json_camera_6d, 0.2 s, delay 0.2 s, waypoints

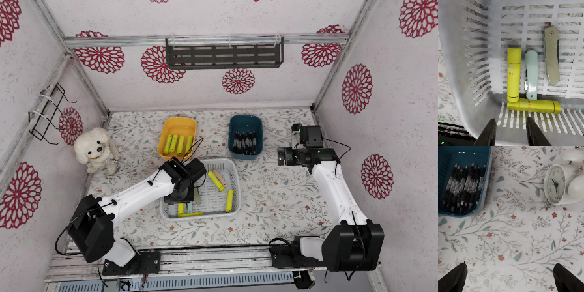R 283 35 888, -3 -1 100, 100 -4 3, 91. L -152 201 868, -15 45 88, 99 0 17, 33. Camera 951, 1 -55 -83
{"right": {"position": [0.283, 0.035, 0.888], "rotation": [-0.042, -0.999, -0.007, 0.999, -0.042, 0.027], "gripper": 0.091}, "left": {"position": [-0.152, 0.201, 0.868], "rotation": [-0.076, -0.892, 0.445, 0.986, -0.001, 0.166], "gripper": 0.033}}

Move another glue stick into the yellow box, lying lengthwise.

{"right": {"position": [0.283, 0.035, 0.888], "rotation": [-0.045, -0.999, 0.001, 0.999, -0.045, 0.023], "gripper": 0.092}, "left": {"position": [-0.147, 0.199, 0.879], "rotation": [-0.075, -0.892, 0.445, 0.988, -0.006, 0.154], "gripper": 0.034}}
